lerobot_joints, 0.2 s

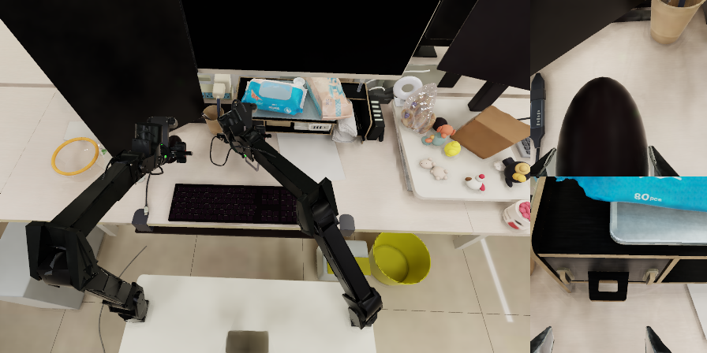R joints 38 143 133 -38 31 28, 544 27 190, 75 -3 -66, -3 -100 0, 57. L joints -8 89 67 -21 -6 -5, 438 253 232, 70 -1 -71, -2 -100 -1, 58. Camera -89 -45 980, 50 1 -86, 2 -100 0
{"right_j1.pos": 38.4, "right_j2.pos": 142.8, "right_j3.pos": 133.3, "right_j4.pos": -38.3, "right_j5.pos": 30.6, "right_j6.pos": 28.3, "right_grip.pos": 64, "left_j1.pos": -7.9, "left_j2.pos": 89.2, "left_j3.pos": 66.7, "left_j4.pos": -21.1, "left_j5.pos": -5.6, "left_j6.pos": -5.3, "left_grip.pos": 64}

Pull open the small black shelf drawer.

{"right_j1.pos": 38.4, "right_j2.pos": 143.0, "right_j3.pos": 133.2, "right_j4.pos": -38.5, "right_j5.pos": 31.1, "right_j6.pos": 28.4, "right_grip.pos": 63, "left_j1.pos": -7.9, "left_j2.pos": 89.2, "left_j3.pos": 66.7, "left_j4.pos": -21.2, "left_j5.pos": -5.5, "left_j6.pos": -5.3, "left_grip.pos": 39}
